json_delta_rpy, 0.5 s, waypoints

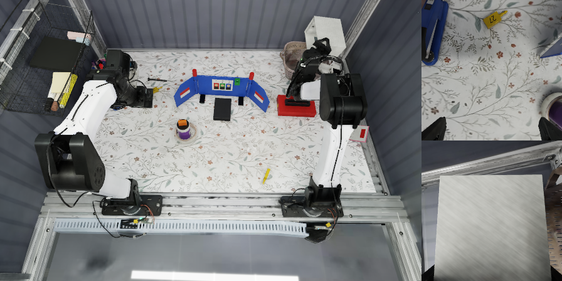R 578 -389 167, 83 -56 1, 12 16 -98, 80. L 330 297 153, 42 -1 -91, -3 -100 0, 90. Camera -196 23 840, 47 2 -88, 1 -100 -1

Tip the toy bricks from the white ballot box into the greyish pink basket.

{"right": {"position": {"x": -4.4, "y": -7.4, "z": 34.5}, "rotation": {"roll": -0.1, "pitch": -7.8, "yaw": -2.0}, "grip": 0.43}, "left": {"position": {"x": 0.1, "y": 0.0, "z": 0.0}, "grip": 1.00}}
